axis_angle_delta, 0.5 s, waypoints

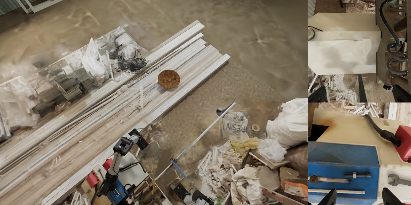R 420 -157 112, 44 2 -90, 12 -99 4, 64. L 268 350 366, 46 -2 -89, 0 -100 3, 94. Camera 77 8 1524, -27 -32 -91, -76 65 0

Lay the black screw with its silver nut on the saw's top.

right position: -3.3 -2.1 5.9; rotation: 0.39 -0.91 0.14 0.7; gripper: 6.5
left position: 0.0 0.0 0.0; gripper: 9.5
